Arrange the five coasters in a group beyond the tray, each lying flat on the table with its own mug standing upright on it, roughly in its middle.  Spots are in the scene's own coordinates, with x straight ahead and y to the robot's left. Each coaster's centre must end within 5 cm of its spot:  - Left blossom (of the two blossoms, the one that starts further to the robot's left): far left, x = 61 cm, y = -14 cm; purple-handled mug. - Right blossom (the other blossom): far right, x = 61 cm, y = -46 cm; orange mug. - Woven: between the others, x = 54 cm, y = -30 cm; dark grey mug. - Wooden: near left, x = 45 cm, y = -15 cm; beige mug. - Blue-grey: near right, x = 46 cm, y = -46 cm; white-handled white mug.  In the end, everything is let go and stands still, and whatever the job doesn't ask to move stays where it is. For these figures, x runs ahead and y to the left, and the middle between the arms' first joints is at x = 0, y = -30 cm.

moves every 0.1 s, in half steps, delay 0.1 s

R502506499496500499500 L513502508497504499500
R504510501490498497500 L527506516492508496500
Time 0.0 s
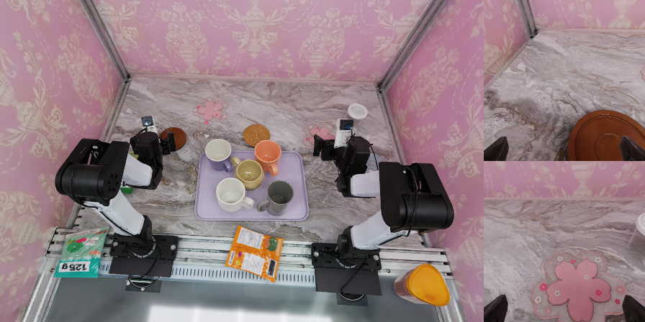C560 R579684384491535593600506507095 L423689392475537589597512522094

R506520500482496496494 L550508534485516494500
R508522504477496493494 L568508551482524491500
R509514508479496494500 L567510549482524491500
R508516506477494493495 L569522542476524491492
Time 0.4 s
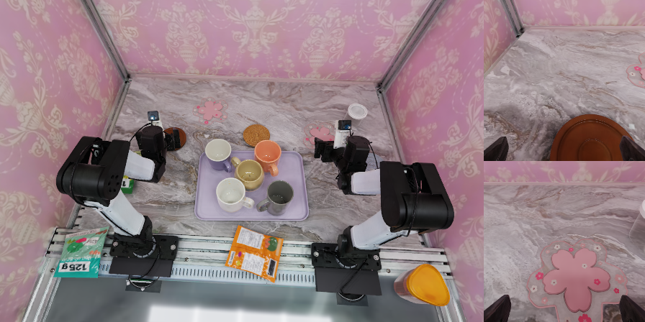C560 R580688384492544590600505507089 L429689397482541589598511515094

R509520501472492493495 L574530538470526491492
R509520501470492493500 L578526541470526491500
R508522499470492493500 L580524542470528493500
R506526498470492493500 L581528540468528494500
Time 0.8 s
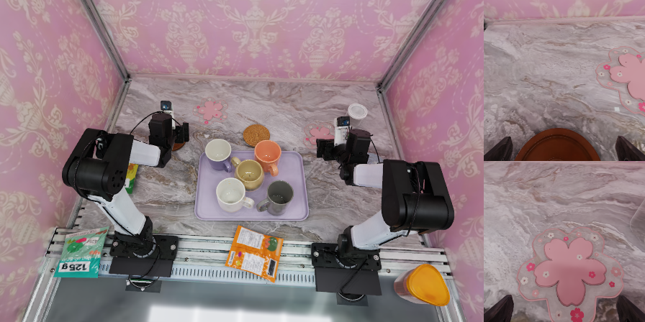C560 R582692385492557582600501508085 L441690406496552585600509499087

R504530494471492495500 L578530537466528495500
R504532494471494495500 L580530536467528497500
R506530494473496496500 L574530532470528498500
R507524496478496497500 L568532525470526500500
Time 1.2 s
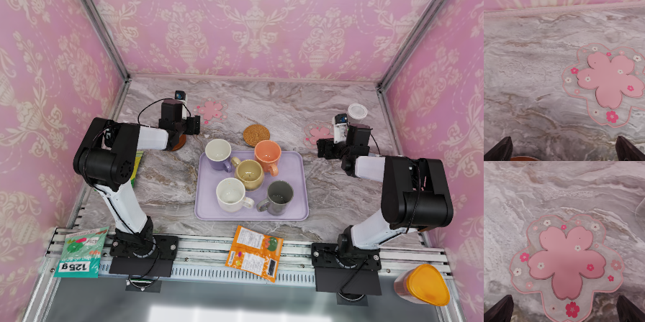C560 R583695385492566575599500510085 L451692413507561579599505487087

R505516496484498497500 L549530515477520501500
R506512498489498498500 L542526511480518503495
R506508500491498499500 L537520509484516501495
R505506502493498498500 L536516513485516501500
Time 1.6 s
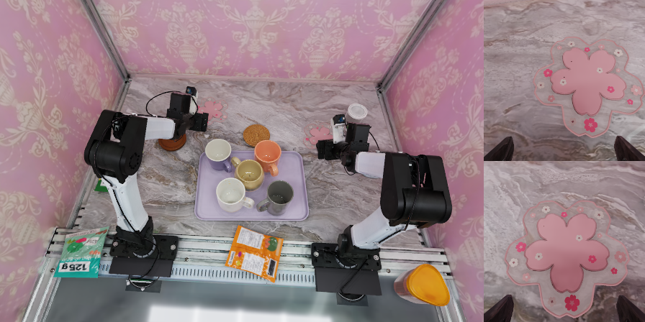C560 R583697384492571570599499512085 L459696416514569571597503477084

R506502504 L532512512488514502500
R504500505 L529510511490512501500
R504500507 L523510507492510501500
R504498507 L522510507492510501500
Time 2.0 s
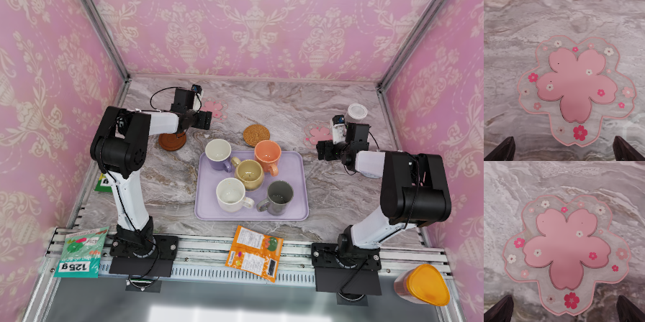C560 R583698383492573568599499512085 L463697419518573566596502472083

R504496507 L522508509492510501500
R504496507 L525508512494510502500
R501498504 L522506509494508502500
L516504505496508501500
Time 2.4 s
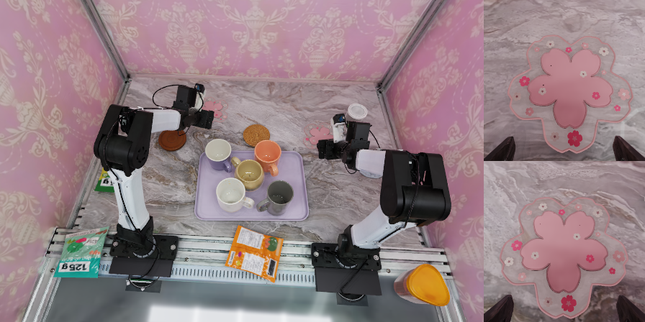C560 R584698384493573568599499512085 L465698420519575564595502469083

L511504502496506501500
L510502503
L508500506
L509500508
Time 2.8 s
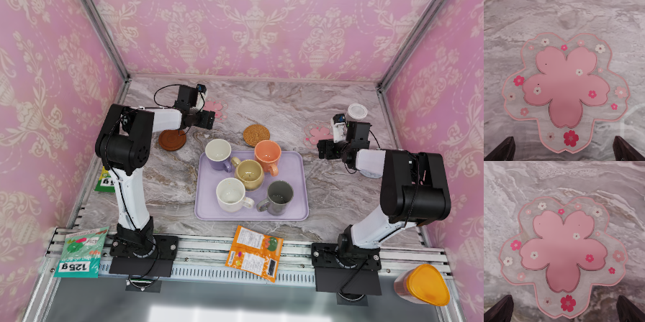C560 R584698384493573568599499512085 L465699419520576562595502468083

L508500506
L505502502
L504502499
hold
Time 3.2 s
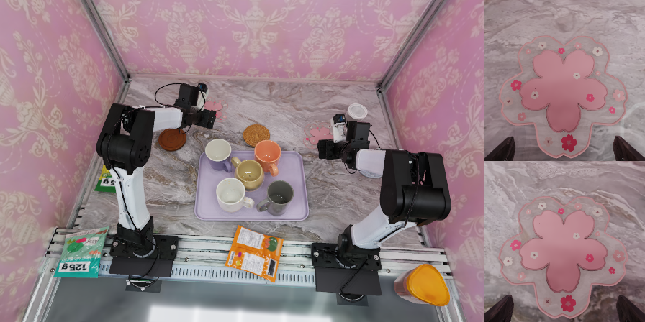C560 R584698384493573568599499512085 L466699420520576562594502467083

hold
hold
R500512500498502501500
R501524497498506501500
R501538497498508501500
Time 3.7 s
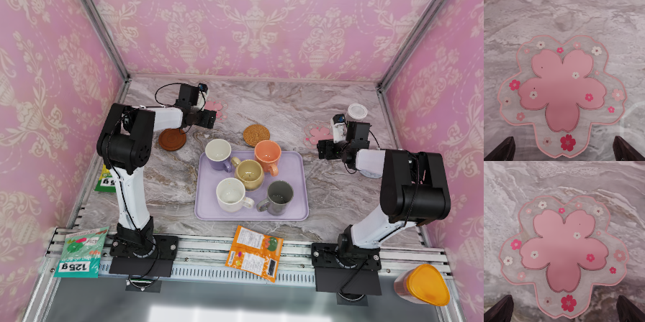C560 R584700384492574567599499512085 L466699420521576562594502467083

R504542499503510501500
R505542496502510499500
R504540494502508499500
R506528498504506499500
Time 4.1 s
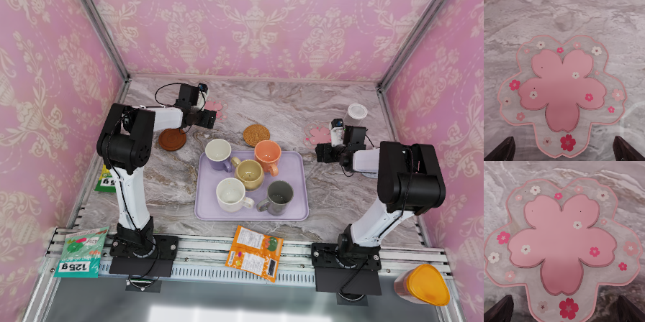C560 R584707384493575566600500510085 L466699420521576562594502467083

R504522499506504498500
R504520492
R502520487
R502520482496504499495
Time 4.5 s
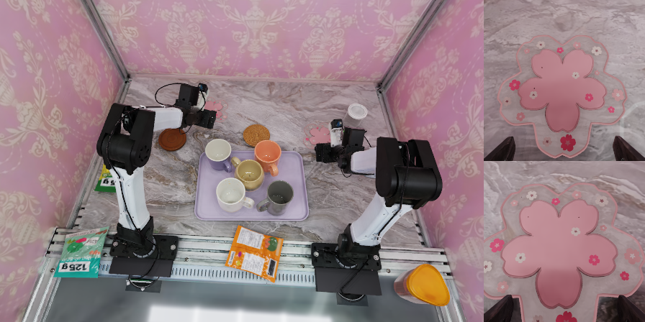C560 R584707386493572569600500510085 L466699420521576562594502467083

R502522480493504498495
R502522480493504498495
R504522480493504498495
R502520480493504498495
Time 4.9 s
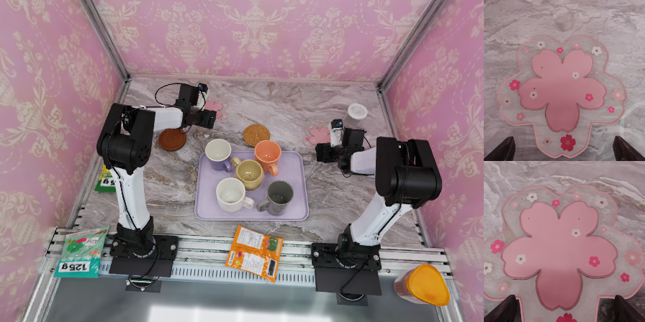C560 R584707386493571570600500510079 L466699420521576562594502467083

R502520480491504499495
R502520482491504499495
R504520482490502497495
R505518484490502497495
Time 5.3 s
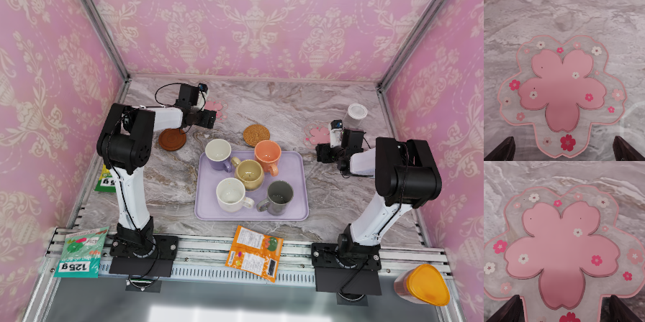C560 R583707386493570571600501509071 L466699420521576562594502467083

R507518483490502497495
R507518483490502497495
R507518483490502497495
R507518483490502497495
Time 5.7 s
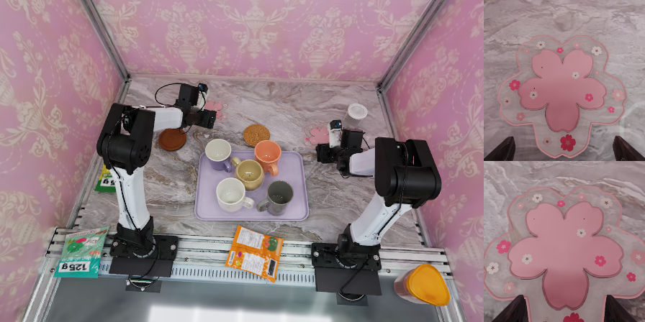C560 R583707386492570571600501510065 L466699420521576562594502467083

R507518483490502497495
R507518485490502497495
R507518485490502497495
R507518483490502497495
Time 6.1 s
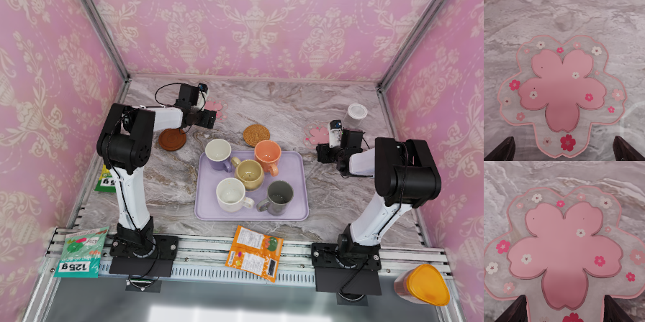C560 R583707386493570571600501510063 L466699420521576562594502467083

R507506485490502497508
R507492485489502498500
R507476489490502497500
R506460492491502499500
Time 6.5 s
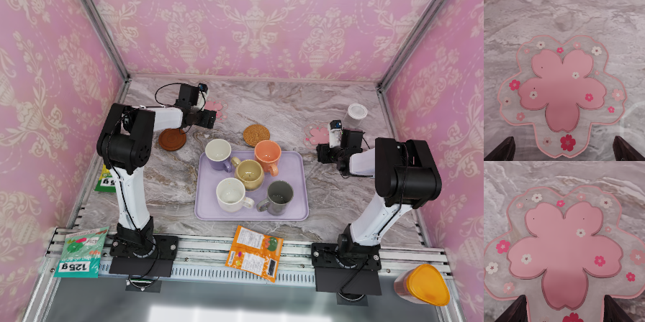C560 R583707385493571570600501509063 L466699420521576562594502467083

R504452499
R500446506
R500446517508498499500
R498446526513496500500
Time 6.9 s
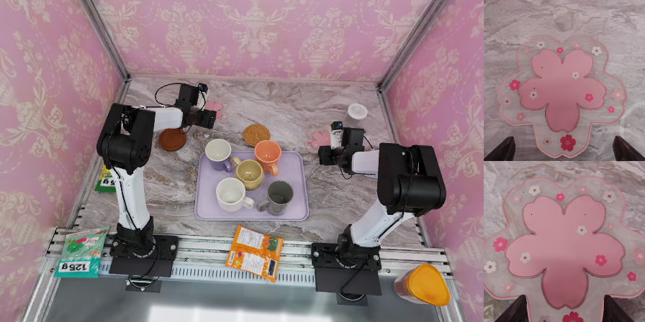C560 R584707381496578563600500507063 L466699420521576562594502467083

R499444534517496500500
R498444537520496502500
R498446537520496502500
R498444537520496502500
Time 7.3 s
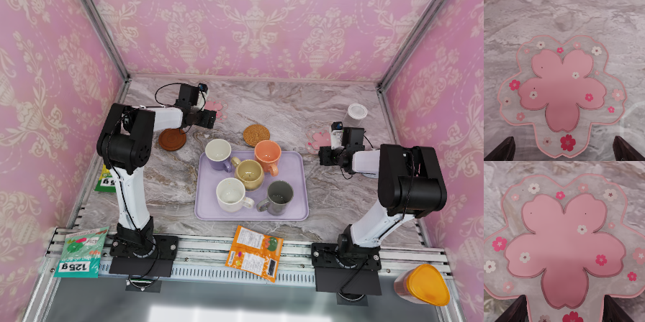C560 R584707380496579561600500507063 L466699420521576562594502467083

R498446537520496502500
R497452535520496502500
R496470525513496502500
R496488514507498502500
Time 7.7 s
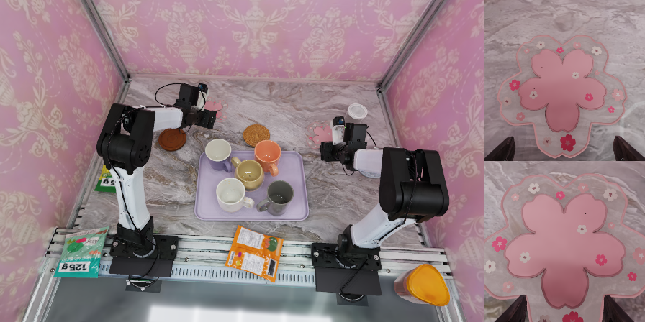C560 R584701383496576565600499507063 L466699420521576562594502467083

R498494507
R500496506
R499498504
hold
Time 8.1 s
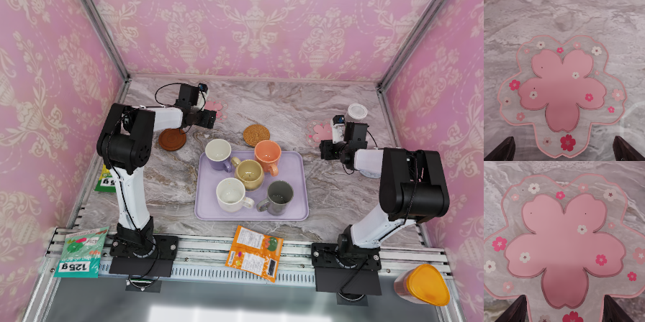C560 R584700384495574567600499508063 L466699420521576562594502467083

hold
hold
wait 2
R491502511
R482502523500498500500
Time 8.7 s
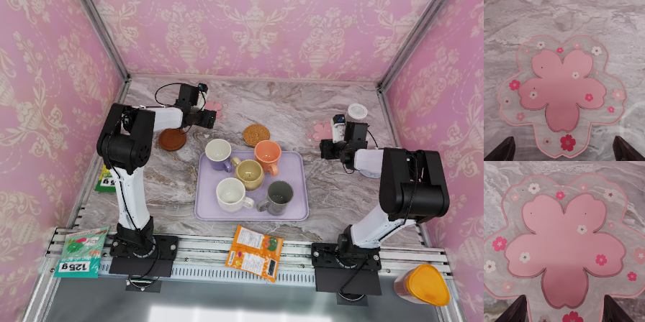C560 R584699385495573568600499508063 L466699420521576562594502467083

R467504545
R451512555496496501500
R458516544
R461514545494500500500
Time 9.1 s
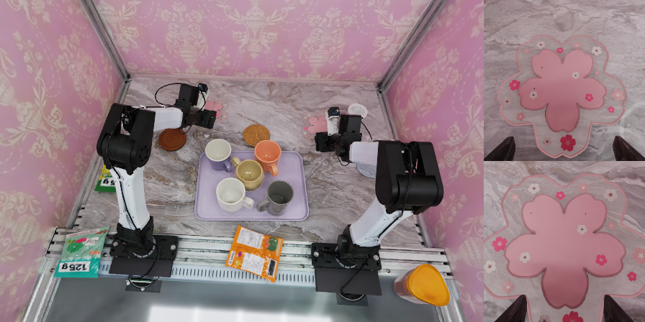C560 R579698393492572569599500512063 L466699420521576562594502467083

R461516547493502498500
R464520542493500498500
R457524542490500497500
R459526541489500498500
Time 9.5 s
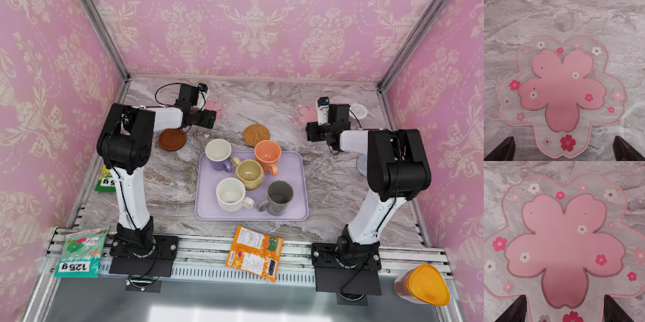C560 R571696404489570570599500515063 L466699420521576562594502467083

R462526538489502498500
R459526541489500498500
R459528541489500498500
R464530536488500496500
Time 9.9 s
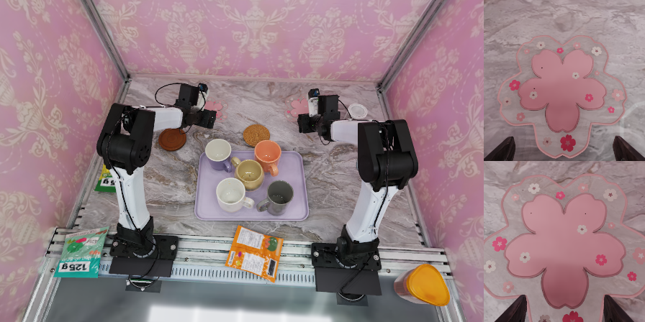C560 R564696414487570570598500517063 L466699420521576562594502467083

R464536531488500496500
R468540524486502496500
R472542524486502496500
R481540513488502496500
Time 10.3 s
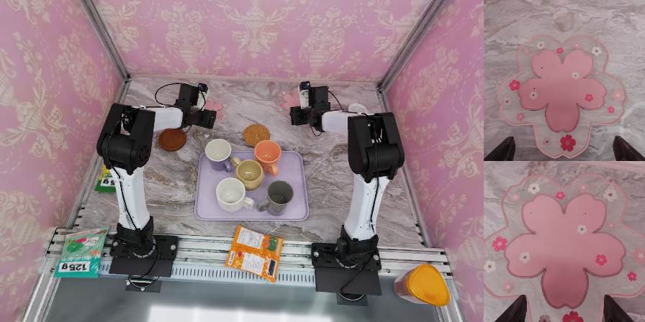C560 R559696421486570570598500519063 L466699420521576562594502467083

R488546502488504496500
R494550496488504496500
R494552496490504497500
R494552496490502497500
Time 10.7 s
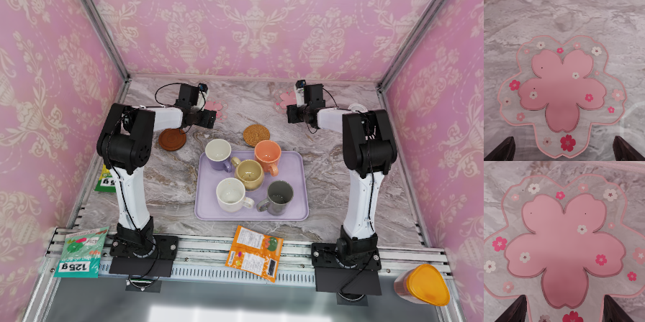C560 R556699424486571569598500519063 L466699420521576562594502467083

R495544498492502496500
R494538500495502498500
R494534500
R494534500
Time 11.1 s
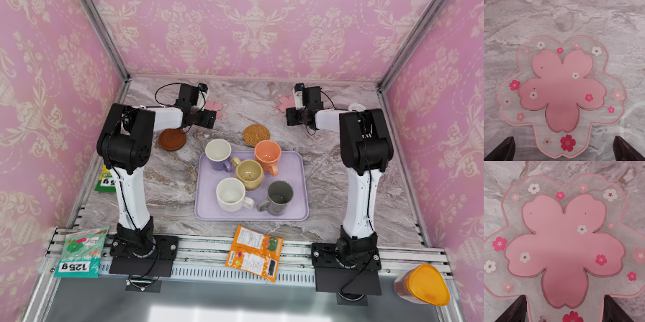C560 R556703424486573567598501519063 L466699420521576562594502467083

R496532499
R495528498
R494524496
R494520496
